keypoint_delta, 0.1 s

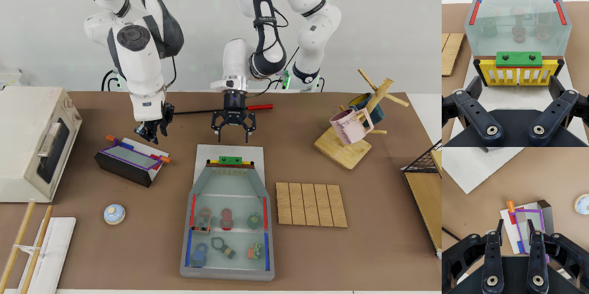R -179 685 521, -1 100 0, -60 -1 -80, 35. L 50 765 557, -3 56 -83, -100 0 4, 88. Camera 886, 1 82 58, 100 -1 0

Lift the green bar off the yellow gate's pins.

R499498503499500496505500504 L491508494501486490501486491
